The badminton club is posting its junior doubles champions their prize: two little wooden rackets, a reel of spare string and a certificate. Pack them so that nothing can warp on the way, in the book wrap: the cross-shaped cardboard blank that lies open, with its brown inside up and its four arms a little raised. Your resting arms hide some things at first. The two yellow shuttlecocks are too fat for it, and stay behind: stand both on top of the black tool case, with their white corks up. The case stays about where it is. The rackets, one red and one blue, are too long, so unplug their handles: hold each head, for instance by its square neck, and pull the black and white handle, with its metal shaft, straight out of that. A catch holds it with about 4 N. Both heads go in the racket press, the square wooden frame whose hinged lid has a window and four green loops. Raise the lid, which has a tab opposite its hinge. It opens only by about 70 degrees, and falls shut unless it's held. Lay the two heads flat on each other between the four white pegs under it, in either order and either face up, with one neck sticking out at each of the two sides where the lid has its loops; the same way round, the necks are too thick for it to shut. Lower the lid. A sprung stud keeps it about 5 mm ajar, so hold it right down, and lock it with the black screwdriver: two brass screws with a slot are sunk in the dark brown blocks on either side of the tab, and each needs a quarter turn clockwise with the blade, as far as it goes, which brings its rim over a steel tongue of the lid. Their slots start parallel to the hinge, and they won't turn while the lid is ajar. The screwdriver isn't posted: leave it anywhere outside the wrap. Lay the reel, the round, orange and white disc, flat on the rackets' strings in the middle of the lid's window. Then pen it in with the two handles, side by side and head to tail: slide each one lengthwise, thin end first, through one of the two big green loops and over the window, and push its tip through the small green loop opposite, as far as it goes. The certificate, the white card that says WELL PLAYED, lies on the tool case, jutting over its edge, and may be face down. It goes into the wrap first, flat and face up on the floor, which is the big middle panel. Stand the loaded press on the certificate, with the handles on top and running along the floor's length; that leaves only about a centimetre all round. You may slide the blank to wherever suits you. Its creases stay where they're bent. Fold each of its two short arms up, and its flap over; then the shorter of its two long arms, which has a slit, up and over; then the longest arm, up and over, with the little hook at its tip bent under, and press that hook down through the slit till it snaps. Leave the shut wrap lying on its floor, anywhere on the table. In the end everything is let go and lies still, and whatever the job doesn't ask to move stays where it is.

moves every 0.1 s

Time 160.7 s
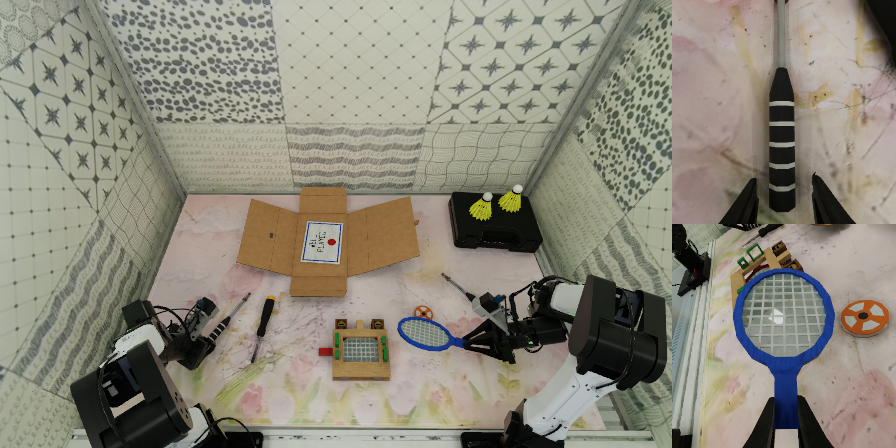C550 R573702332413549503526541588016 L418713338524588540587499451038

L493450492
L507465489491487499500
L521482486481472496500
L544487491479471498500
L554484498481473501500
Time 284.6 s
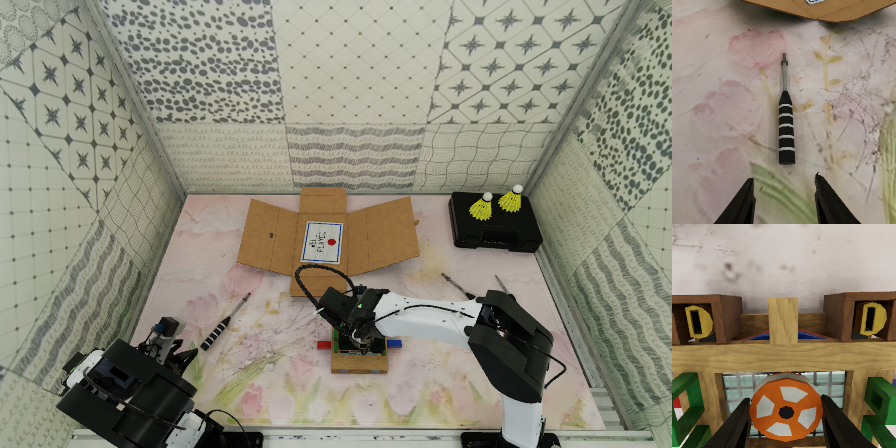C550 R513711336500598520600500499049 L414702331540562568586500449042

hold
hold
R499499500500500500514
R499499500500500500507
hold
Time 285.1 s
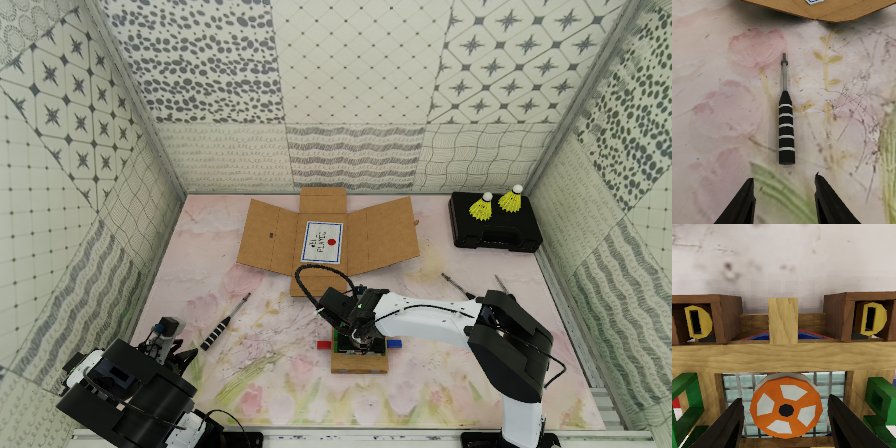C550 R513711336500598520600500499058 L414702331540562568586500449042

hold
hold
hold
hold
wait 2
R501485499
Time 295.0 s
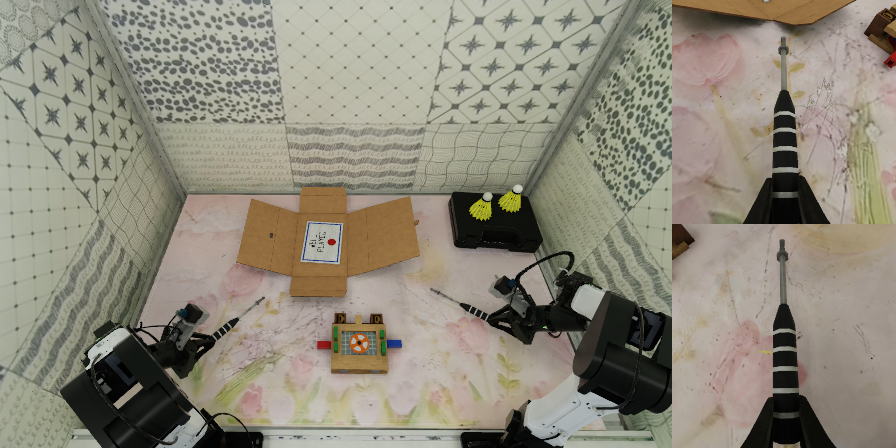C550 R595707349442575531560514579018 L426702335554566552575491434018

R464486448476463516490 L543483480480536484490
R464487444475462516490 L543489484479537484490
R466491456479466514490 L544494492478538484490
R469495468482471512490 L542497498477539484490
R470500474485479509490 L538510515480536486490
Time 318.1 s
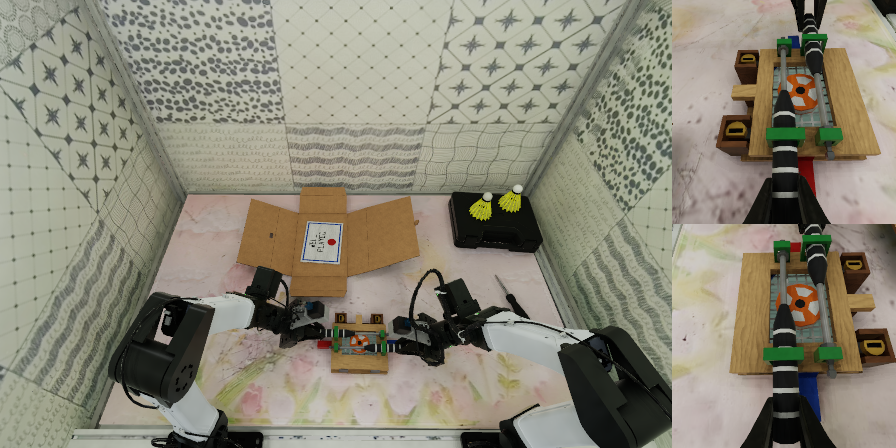C550 R535707331429570502502500600018 L491708341580559498498500400018

R498501499 L503501499
R498501499 L503501499
R498501499 L503501500
R498501499 L503501500
R498501499 L503501500
R498501499499499500519 L503501500501500500540
R498501499499499500519 L503501500501500500540
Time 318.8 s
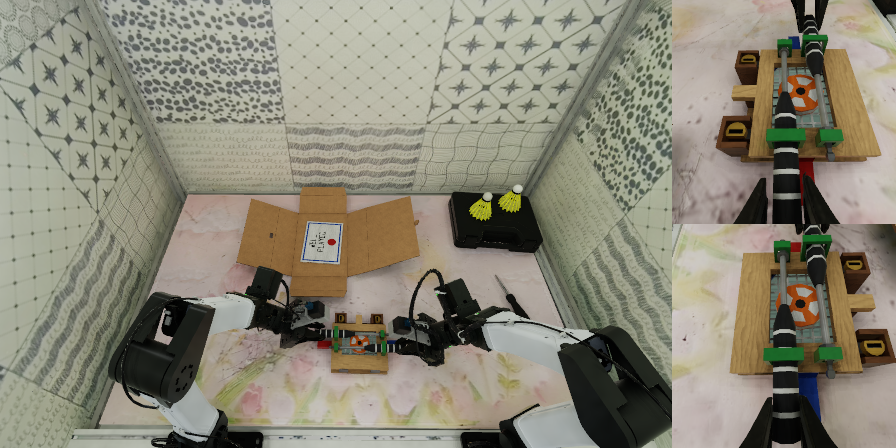C550 R535707331429570502502500600019 L491708341580559498498500400026

R498501499499499500516 L502501499501500500531
L499502499
L497503498
L497503497
L498502497
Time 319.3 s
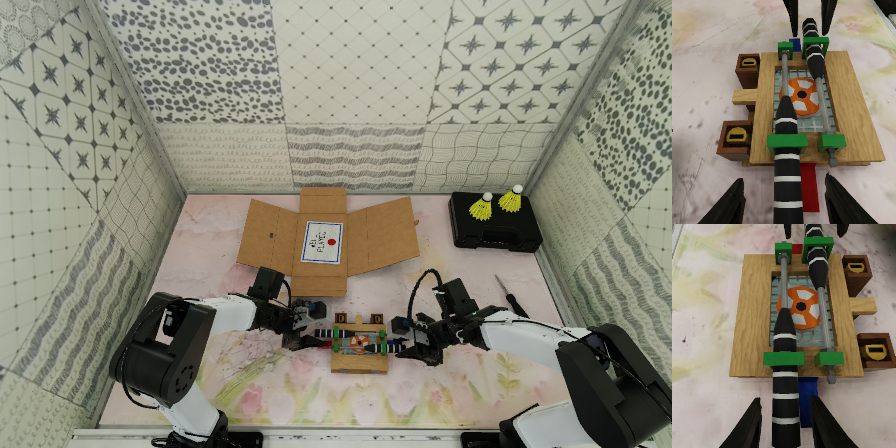C550 R534708331429570501501499600035 L492708342581559499498501400056

L498501498
hold
R510488499 L490488500
R519476499 L481476499
R528467499 L472465501
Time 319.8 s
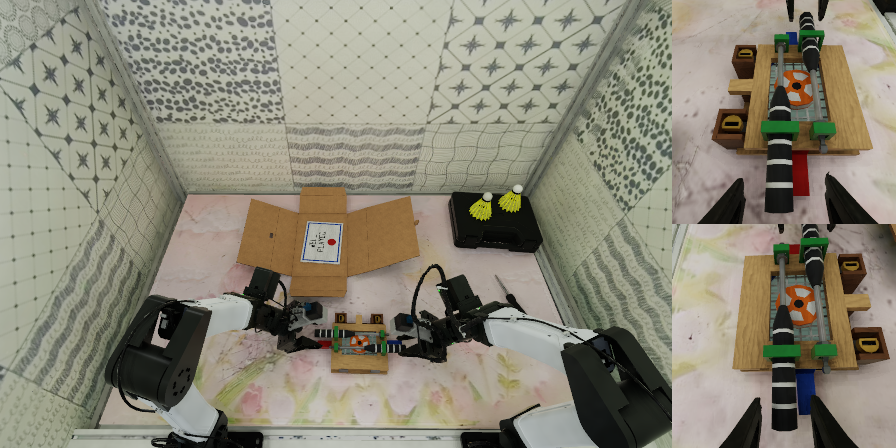C550 R537704332429570501502501600035 L488706341579561499499499400056

R533463496 L470457502502502498500
R528477501491512497500 L477474493493497516500
R522490507480526494500 L484493481484490533500
R516495519476536495500 L504489479487491543500
R516493532477543495500 L516480484494493546500
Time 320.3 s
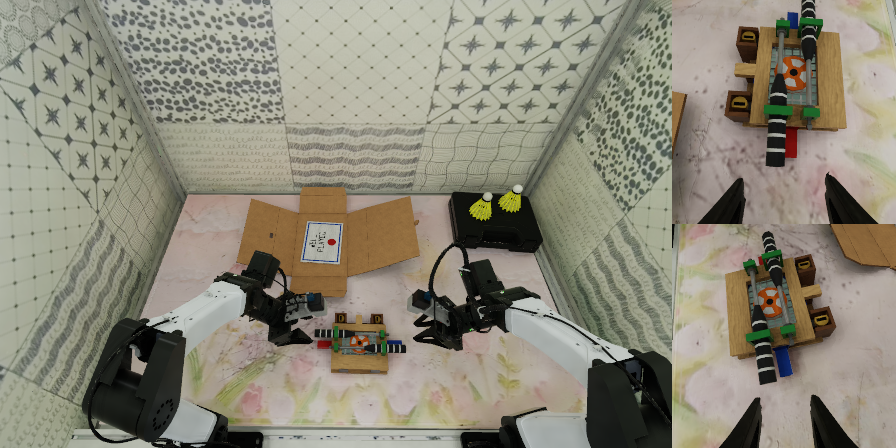C550 R545695337431572508524513596035 L486697339560580497502494400056

R518490542480547496500 L523476492499495546500
R518490546481549498500 L522480494501494546500
R519491548482551500500 L526498493500495545500
R519491549484552503500 L529508492499497543500
R519489550486552505500 L532511497501499533500
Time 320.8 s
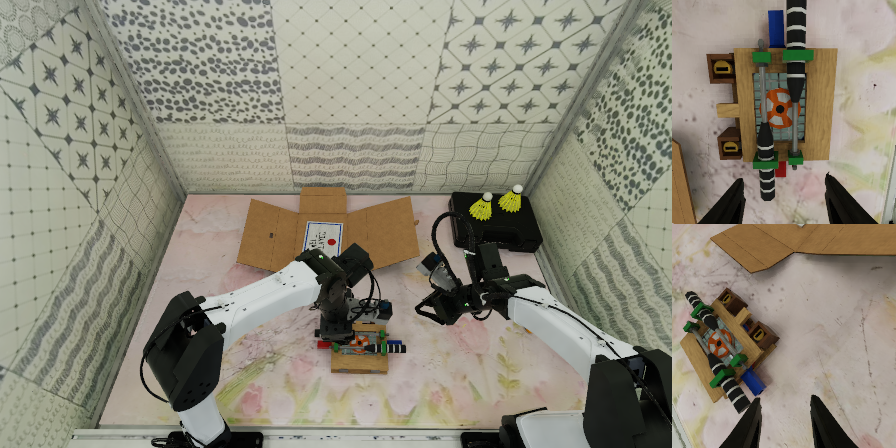C550 R549691351440575526570534563035 L506692336516599497498498400056

R519487551488552507500 L534508502503500524500
R519485552490552510500 L516502503503499514500
R520484553492552512500 L502498502502498509500
R520483553493552515500 L491496500501498506500
R521482553495552517500 L493496501501498504500
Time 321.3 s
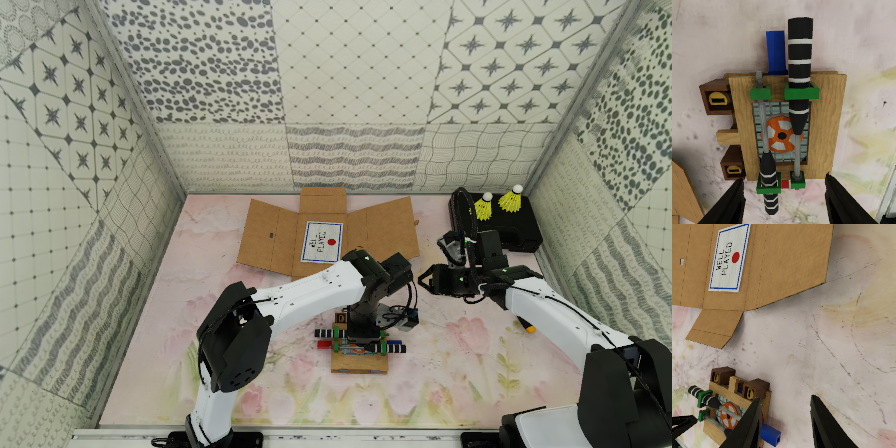C550 R552687365449575543586549515035 L514695336502600499497499400056

R520482551497548517500 L496495502
R519482548499544517500 L498495502
R516485541501535513500 L499496502
R514487533502527509500 L499497502
R512488525504518505500
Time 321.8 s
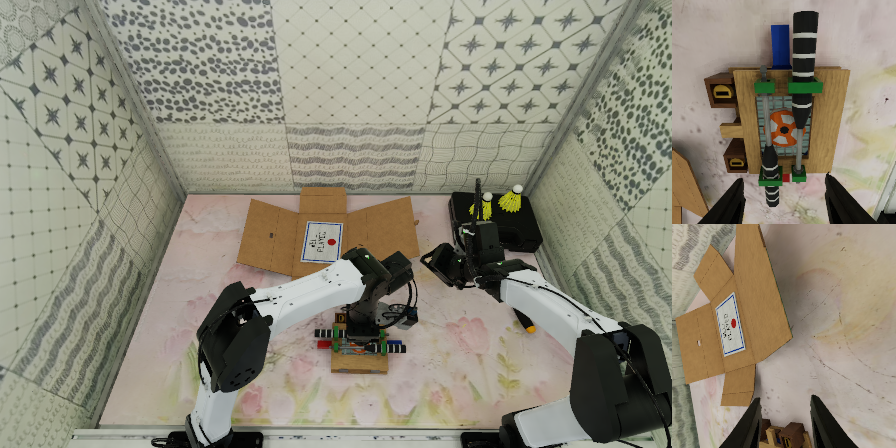C550 R555685377458571557571564472035 L513694336500600500499500400056

R510489519505512502500
R510490515506509500500
R510491513506507498500
R509492513506506498500
R508493511505505498500
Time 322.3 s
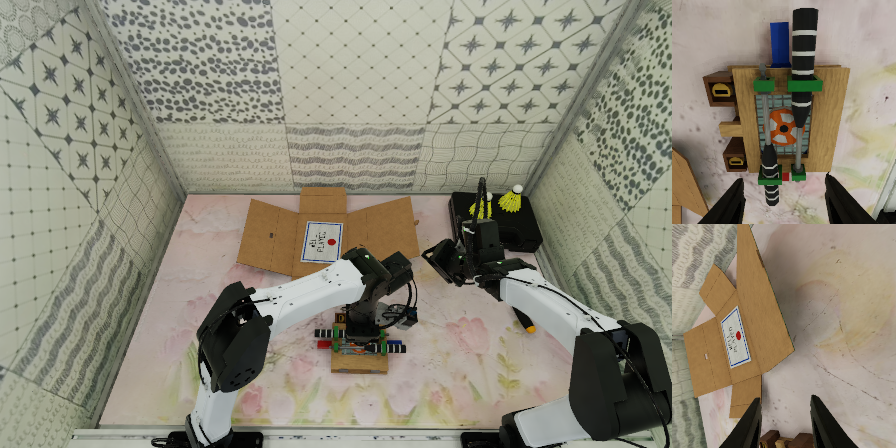C550 R557684380461569561568566468035 L513694336499600500499500400056

R506494508504503498500
R504496504502502499500
R501498502
hold
hold
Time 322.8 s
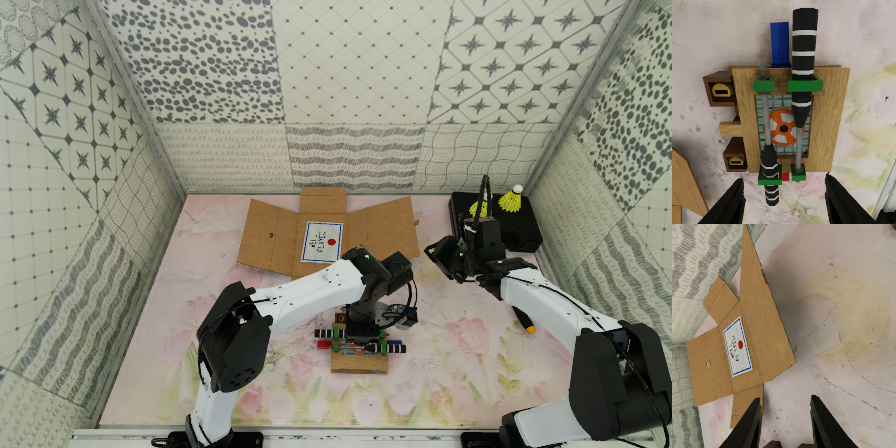C550 R558682382464568564568566468035 L513694336499600500499500400056

hold
R499501498
R499501498
R499501498
R499501498
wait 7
R493489508510495506500 L506510503501500498500
R486477517520491513500 L510520507503500496500
R488481518524489516500 L505534503501500498500
R493488515525489517500 L497546498498501502500
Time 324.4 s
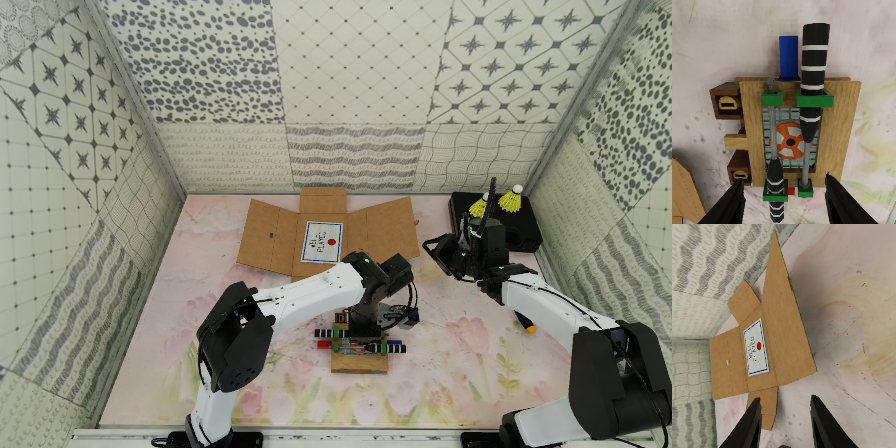C550 R556680385455555570562576481035 L514698337502600502499502400056

R496494513524489517500 L495543496497501503500
R496496511524489517500 L496535496498501503500
R500513509516492515500 L498521498
R504530507509495512500 L499513498
R498527509505496508500 L497509498
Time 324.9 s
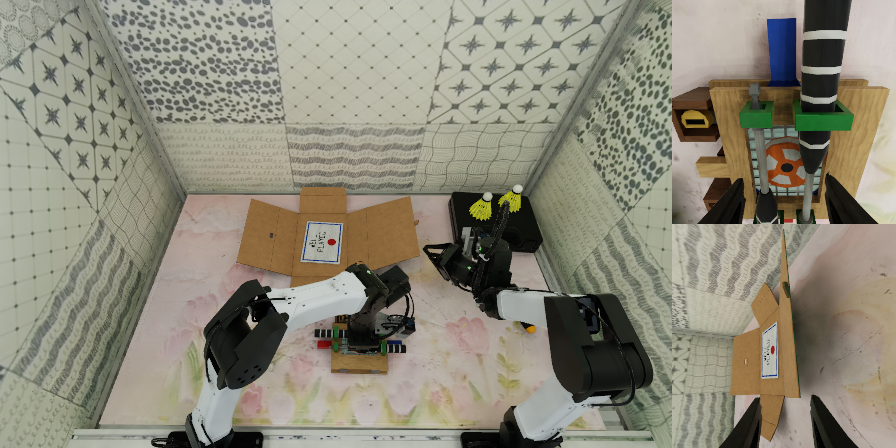C550 R558691388443538573549587494035 L514706337501600501499501400056

R490517511504496505500 L496509497
R483501514506496503500 L494509496498500502500
R481495518507497502500 L494509496498500503500
R481495517506497502500 L495508496498501502500
R486500514504498501500 L497505497
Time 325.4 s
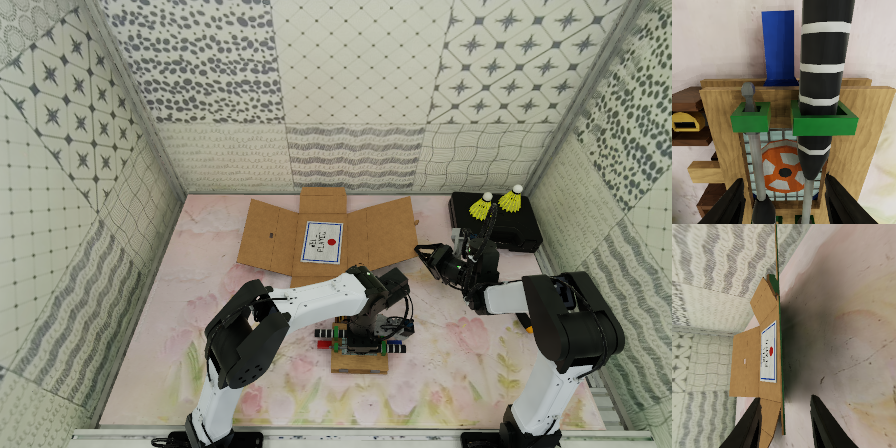C550 R553695393439535571547588497035 L513708336500600501498501400056

R493500509 L498503498
R497499506
R498498503
R498499503
R498499503
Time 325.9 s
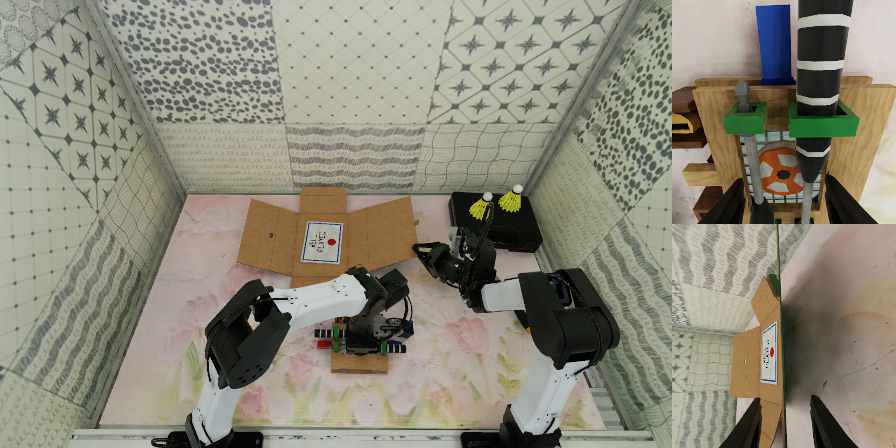C550 R553695394438534571546589497035 L513709336500600500498500400056

R498499503
R498499502
R499499502
hold
hold
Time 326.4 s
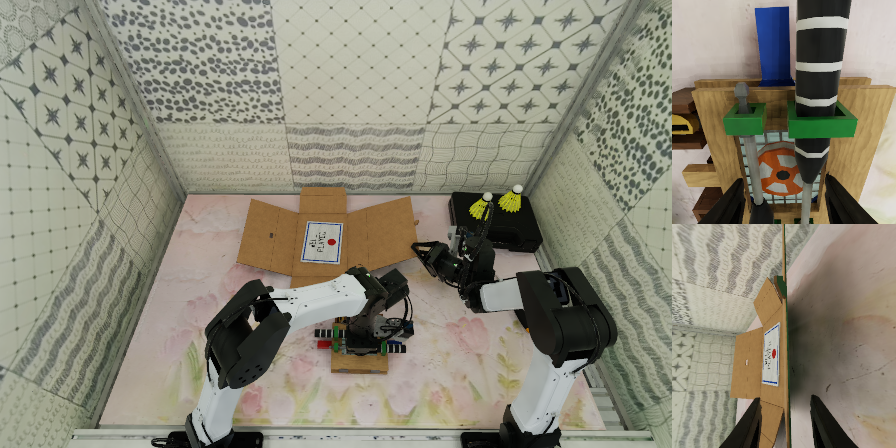C550 R552695395438533572546589500035 L513709336500600500498500400056

hold
hold
hold
R500501499500500500464
R500501499500500500465
